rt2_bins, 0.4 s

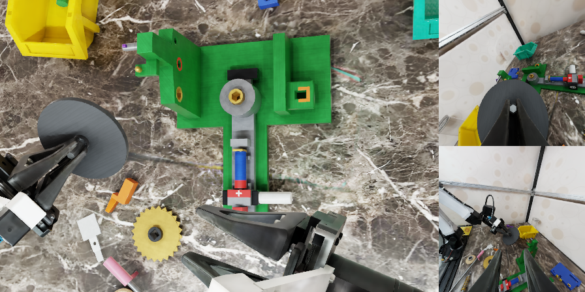R 253 -62 333, 34 94 0, 94 -33 10, 35. L 326 164 184, 64 -75 -17, -68 -45 -57, 11. Camera 299 -189 692, 7 32 -95, 3 -95 -32

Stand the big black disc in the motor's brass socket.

0 122 143 132 136 117 131 156 116 109 157 141 85 105 255
